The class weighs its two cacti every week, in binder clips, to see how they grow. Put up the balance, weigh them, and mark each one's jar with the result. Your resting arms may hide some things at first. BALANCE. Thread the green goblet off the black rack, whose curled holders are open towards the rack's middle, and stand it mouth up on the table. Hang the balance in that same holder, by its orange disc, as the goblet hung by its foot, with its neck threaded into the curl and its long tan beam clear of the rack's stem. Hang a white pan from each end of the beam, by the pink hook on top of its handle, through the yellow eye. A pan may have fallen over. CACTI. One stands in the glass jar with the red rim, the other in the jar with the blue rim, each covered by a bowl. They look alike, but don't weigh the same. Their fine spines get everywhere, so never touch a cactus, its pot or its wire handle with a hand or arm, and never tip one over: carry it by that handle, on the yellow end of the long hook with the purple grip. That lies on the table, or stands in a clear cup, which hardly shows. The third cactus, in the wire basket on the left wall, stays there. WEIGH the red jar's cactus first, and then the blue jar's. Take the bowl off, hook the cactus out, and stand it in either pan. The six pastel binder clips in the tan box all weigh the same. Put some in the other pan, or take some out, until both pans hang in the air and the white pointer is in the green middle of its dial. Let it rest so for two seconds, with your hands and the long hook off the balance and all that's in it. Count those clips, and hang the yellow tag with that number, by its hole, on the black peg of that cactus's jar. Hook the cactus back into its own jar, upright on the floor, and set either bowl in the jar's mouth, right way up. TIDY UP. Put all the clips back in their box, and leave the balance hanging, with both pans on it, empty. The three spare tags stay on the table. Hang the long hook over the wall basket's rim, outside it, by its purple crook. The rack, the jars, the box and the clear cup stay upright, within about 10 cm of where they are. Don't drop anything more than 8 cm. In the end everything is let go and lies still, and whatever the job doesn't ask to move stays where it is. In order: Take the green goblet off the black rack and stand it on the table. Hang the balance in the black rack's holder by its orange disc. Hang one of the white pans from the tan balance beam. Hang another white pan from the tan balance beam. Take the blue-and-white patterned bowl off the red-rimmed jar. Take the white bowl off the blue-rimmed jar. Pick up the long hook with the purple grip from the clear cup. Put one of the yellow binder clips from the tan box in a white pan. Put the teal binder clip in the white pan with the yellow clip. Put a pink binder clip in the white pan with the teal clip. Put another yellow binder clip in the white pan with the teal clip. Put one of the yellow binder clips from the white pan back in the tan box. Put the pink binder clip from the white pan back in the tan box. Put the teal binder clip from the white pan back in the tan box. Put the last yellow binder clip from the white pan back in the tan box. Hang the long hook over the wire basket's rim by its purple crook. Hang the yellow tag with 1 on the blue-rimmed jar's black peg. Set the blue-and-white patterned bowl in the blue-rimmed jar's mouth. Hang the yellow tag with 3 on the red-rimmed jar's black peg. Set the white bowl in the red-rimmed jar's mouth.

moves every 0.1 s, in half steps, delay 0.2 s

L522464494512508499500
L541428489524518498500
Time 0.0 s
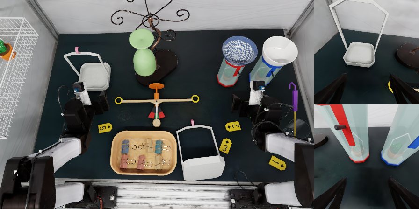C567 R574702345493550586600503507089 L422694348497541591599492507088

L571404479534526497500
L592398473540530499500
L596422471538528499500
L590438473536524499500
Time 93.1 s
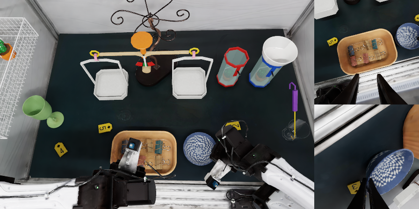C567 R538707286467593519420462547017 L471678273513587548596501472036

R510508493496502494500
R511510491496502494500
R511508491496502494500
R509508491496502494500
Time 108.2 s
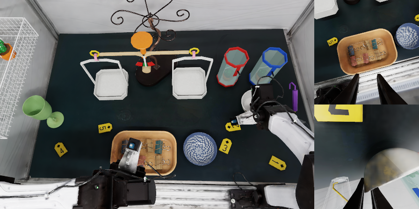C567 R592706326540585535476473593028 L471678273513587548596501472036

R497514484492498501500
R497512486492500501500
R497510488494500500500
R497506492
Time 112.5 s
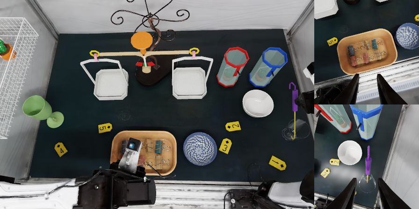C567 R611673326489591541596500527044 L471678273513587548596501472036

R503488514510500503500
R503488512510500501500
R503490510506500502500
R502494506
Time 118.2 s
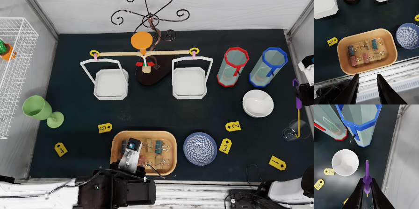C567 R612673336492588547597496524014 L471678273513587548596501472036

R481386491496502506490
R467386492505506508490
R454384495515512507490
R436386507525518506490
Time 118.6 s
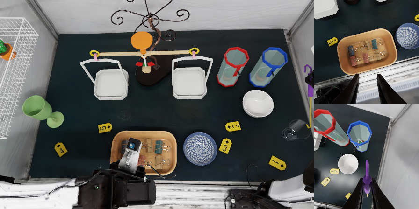C567 R611654339494586550597493523014 L471678273513587548596501472036

R429376517536524505490
R420368532548528502490
R421364548556530502490
R428384556554530504490
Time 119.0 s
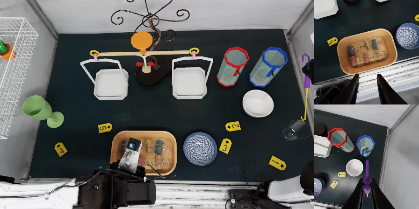C567 R599642343497579561598491517014 L471678273513587548596501472036

R438408559549532508490
R450424556545532511490
R452424556547530511490
R448416554549530508490
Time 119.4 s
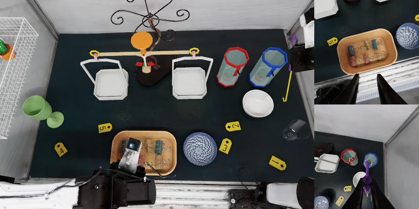C567 R588635351502569572599489508014 L471678273513587548596501472036

R448410550551528508490
R446406550555528510490
R451412548553528512490
R459414543549526512490
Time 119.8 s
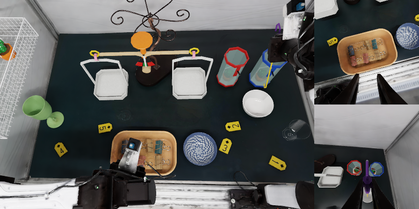C567 R576632359507558581599489499014 L471678273513587548596501472036

R474418532543522511490
R482428529539520511490
R484440525533518510490
R480446524531516510490
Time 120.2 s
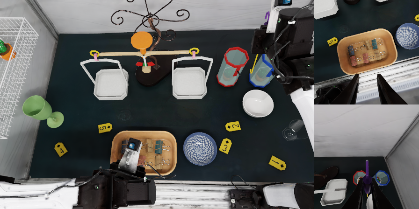C567 R569626364513545589599492490014 L471678273513587548596501472036

R479450520527514510490
R485450515525512510490
R491452513523510510490
R491450511523510510490
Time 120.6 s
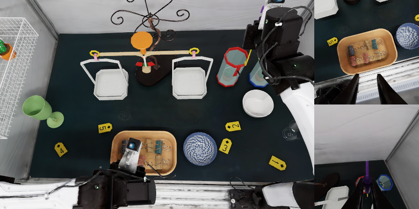C567 R565625367517538591599493485014 L471678273513587548596501472036

R489452511523508510490
R487454511523508510490
R490456507521506508490
R496460504517506509490
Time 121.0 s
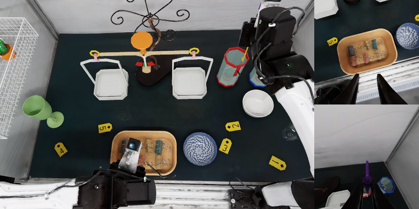C567 R563623369519533592598494482014 L471678273513587548596501472036

R498462502515506509490
R500464502513504509490
R498464502513504509490
R498462500513502509490
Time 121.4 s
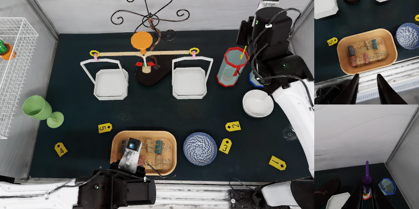C567 R562623369520532592598495480014 L471678273513587548596501472036

R498462500513502509490
R498466500510500505490
R500472500508500503490
R500484498
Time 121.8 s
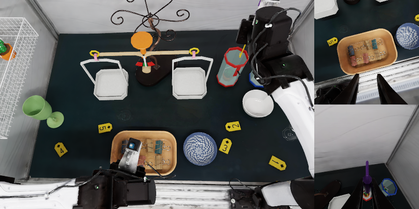C567 R562620370520530593598498479014 L471678273513587548596501472036

R500494498
hold
hold
R501518492502500500490
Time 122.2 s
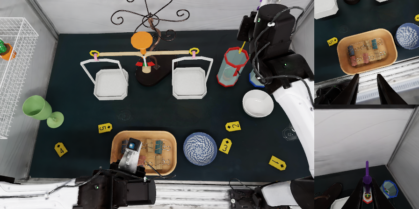C567 R562618370520528594598500479014 L471678273513587548596501472036

R503536488
R503560486502498500490
R505566488
R503564492506498502490
R502562496508498501490
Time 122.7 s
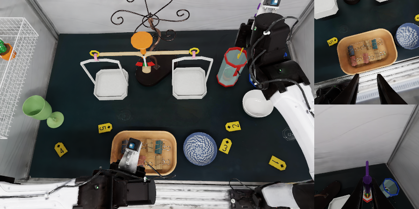C567 R562628368520529593598499479014 L471678273513587548596501472036

R502560496510498501490
R502552498510498501490
R502534496510498501490
R502520496510498501490
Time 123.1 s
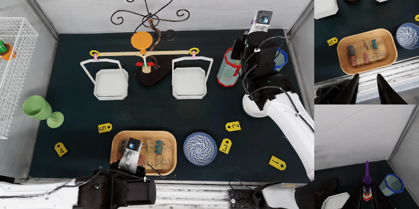C567 R563641368520530593598499479014 L471678273513587548596501472036

R502516496508498501490
R502518496506498502490
R502518494
R502520494
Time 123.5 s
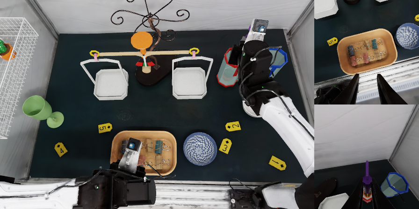C567 R562645368520527594598500479014 L471678273513587548596501472036

R502522494
R502524494
R502526496
R502526496
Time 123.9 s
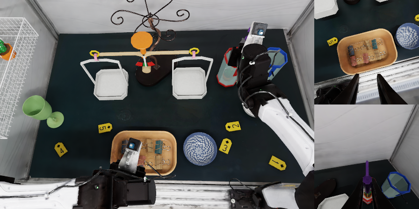C567 R562647368520525595598501479014 L471678273513587548596501472036

R502522496
R502520496
R502518496
R502520496
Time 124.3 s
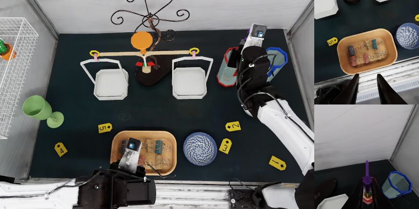C567 R562648368520524595598501479014 L471678273513587548596501472036

R502516496
R502508498
hold
hold
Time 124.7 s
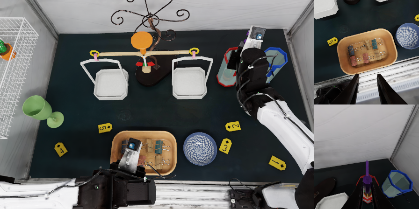C567 R562650368519526595598501480014 L471678273513587548596501472036

hold
hold
hold
R504500504
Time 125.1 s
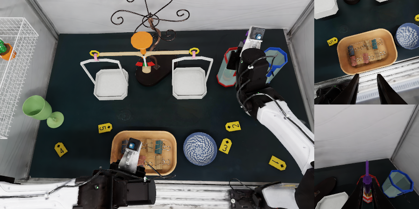C567 R562650368518526595598501481014 L471678273513587548596501472036

R509502507
R509502513
R509502517
R506502524
R502502528
R502494530
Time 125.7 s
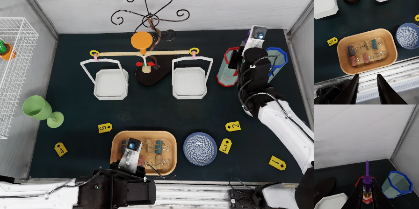C567 R564650369519526595598501481014 L471678273513587548596501472036

R502484530
R502484522
R499490516
R499486510
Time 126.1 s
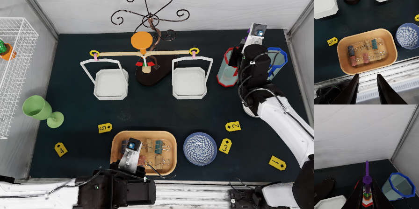C567 R564649372518525595598501481014 L471678273513587548596501472036

R499476508
R498466506
R498464504
R500474502
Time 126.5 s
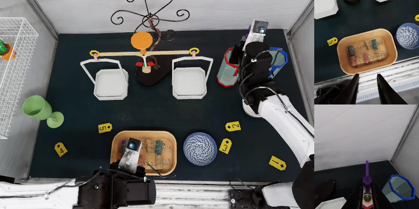C567 R564647372518525595598501481014 L471678273513587548596501472036

R500478502
R500480502
R498478504
R498476504
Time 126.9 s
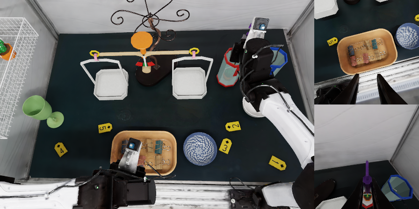C567 R564647372519527594598500481014 L471678273513587548596501472036

R498476504
R500478504
R500486502
R500496502
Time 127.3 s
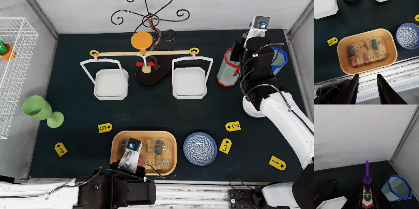C567 R564644372518526595598500481014 L471678273513587548596501472036

hold
hold
hold
hold
hold
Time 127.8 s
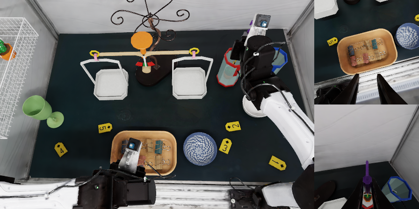C567 R564644373518526595598501481014 L471678273513587548596501472036

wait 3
R500482500
R500464498
R500440498
R502428496
R504422494
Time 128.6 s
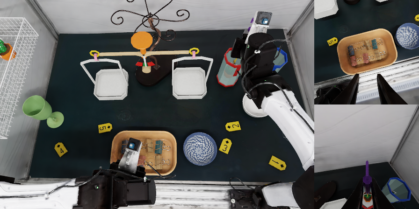C567 R564638373518525595598501481014 L471678273513587548596501472036

R503422492494502498490
R501430492492502497490
R502440496488500497490
R500452498486500495490
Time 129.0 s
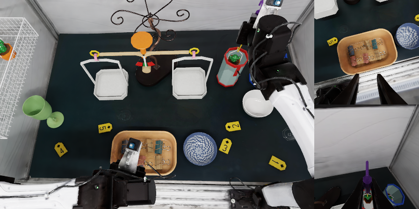C567 R564617373519520596598503480014 L471678273513587548596501472036

R500454498486500495490
R497456492484498495490
R495454488484498495490
R481470465481492493490
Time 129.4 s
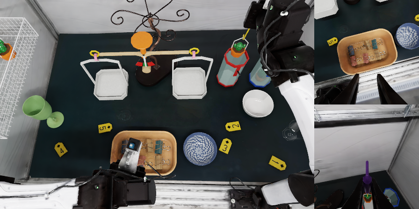C567 R564604373519520596598503480014 L471678273513587548596501472036

R466490446479486492490
R467518454477486492490
R460522443481484491490
R458510427489484491490
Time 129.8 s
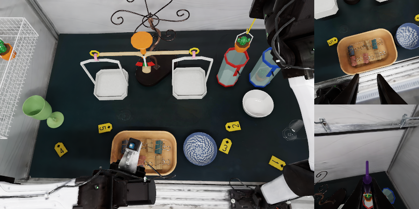C567 R561598368516524596599500484014 L471678273513587548596501472036

R463500433496486494490
R463506429500486494490
R463518433502488494490
R468526450500490494490
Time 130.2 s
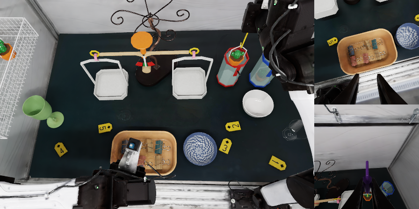C567 R555597359509527596600498491014 L471678273513587548596501472036

R462524453504490496490
R462520451510492499490
R469518456510492499490
R466516452512492501490
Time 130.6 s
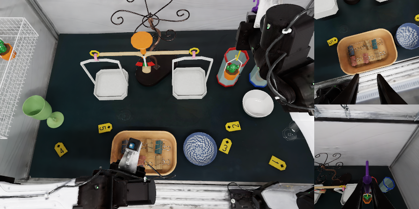C567 R547605349503529596600494499014 L471678273513587548596501472036

R466516452516494503490
R469520460512496501490
R469524460512496501490
R469526460514496505490
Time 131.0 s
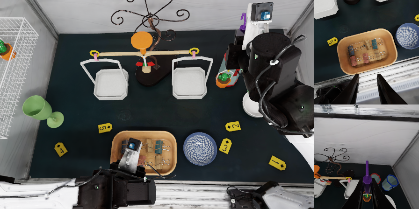C567 R541610341498526597600494504014 L471678273513587548596501472036

R473526464512496503490
R471528460514496505490
R471528460517498509490
R475528466515498507490
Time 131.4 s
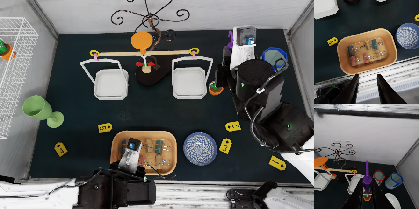C567 R536616335494522597600494507014 L471678273513587548596501472036

R476528468515498509490
R478522472515500511490
R476528468515498509490
R484516477511500507490
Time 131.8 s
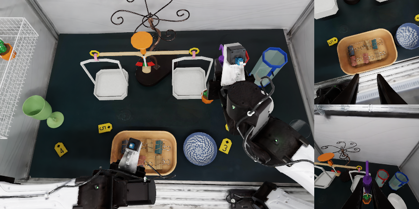C567 R531622331491518598599495510014 L471678273513587548596501472036

R491512483511502509490
R493508482511502509490
R491516481509500507490
R491516483508500505490
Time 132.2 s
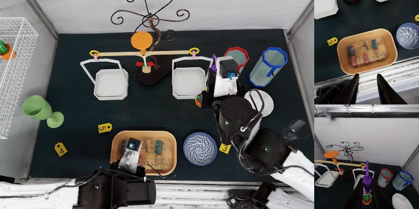C567 R528625328489514598599497511014 L471678273513587548596501472036

R493514486506500506490
R495512486506500506490
R495512486506500506490
R495514484506498506490
